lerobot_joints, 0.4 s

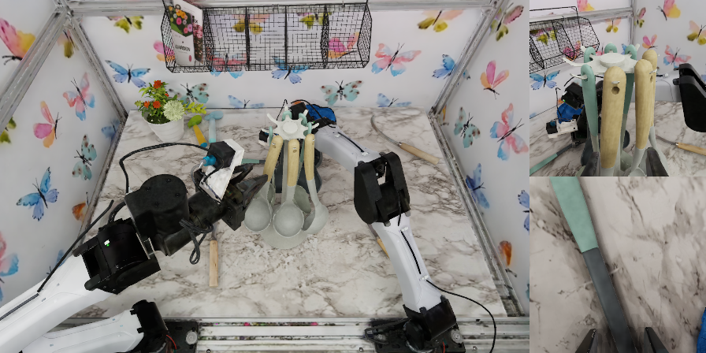R joints 25 149 128 -44 -15 -38, 515 -6 19, 25 42 -87, 91 -40 7, 34. L joints -57 50 58 -16 -11 -2, 211 58 381, 70 -69 -16, -70 -71 0, 29. Camera -106 31 835, 56 1 -83, 0 -100 -2
{"right_j1.pos": 24.8, "right_j2.pos": 149.5, "right_j3.pos": 128.3, "right_j4.pos": -44.2, "right_j5.pos": -14.6, "right_j6.pos": -38.0, "right_grip.pos": 36, "left_j1.pos": -56.7, "left_j2.pos": 50.4, "left_j3.pos": 57.8, "left_j4.pos": -16.3, "left_j5.pos": -11.1, "left_j6.pos": -2.0, "left_grip.pos": 32}

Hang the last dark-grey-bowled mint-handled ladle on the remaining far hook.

{"right_j1.pos": 24.9, "right_j2.pos": 151.4, "right_j3.pos": 130.2, "right_j4.pos": -44.4, "right_j5.pos": -14.8, "right_j6.pos": -38.4, "right_grip.pos": 26, "left_j1.pos": -56.7, "left_j2.pos": 50.4, "left_j3.pos": 57.8, "left_j4.pos": -16.3, "left_j5.pos": -11.1, "left_j6.pos": -2.0, "left_grip.pos": 33}
